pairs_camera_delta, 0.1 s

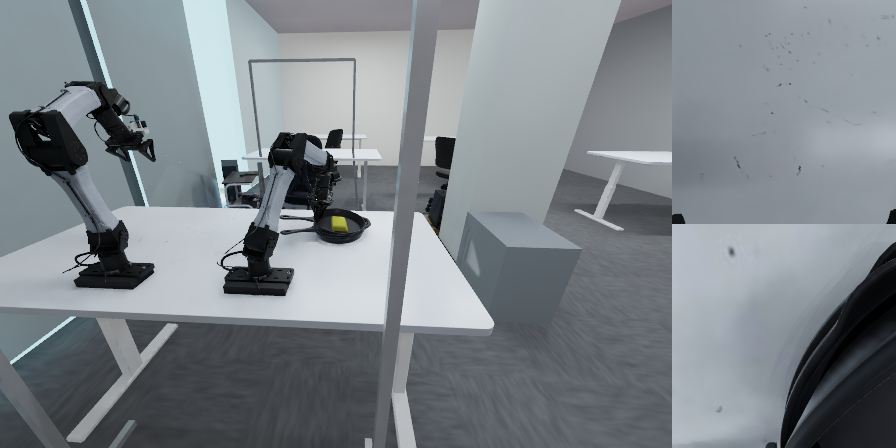R -79 -34 1140, -16 88 44, 91 30 -27, 15. L -722 -241 958, 3 60 80, 100 2 -6, 95. Camera 487, 0 -92 -40

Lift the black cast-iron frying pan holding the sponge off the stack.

R: position x=+6 y=-30 z=-21 rotation rx=-3.0 ry=+3.5 rz=-6.7 grip=-15
